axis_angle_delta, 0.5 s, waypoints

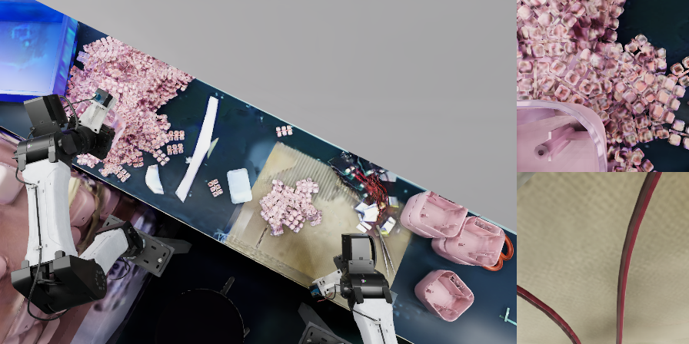R 219 -240 46, 21 -15 -97, 62 79 1, 53. L 233 459 161, 50 6 -86, -2 -100 -7, 3. Camera 149 2 1014, 18 9 -98, 46 -89 0

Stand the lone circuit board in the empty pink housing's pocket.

right position: 1.2 0.0 2.5; rotation: 0.61 0.26 -0.75 14.0; gripper: 5.0
left position: 0.4 -7.2 -0.3; rotation: 0.17 0.81 0.56 1.2; gripper: 0.0
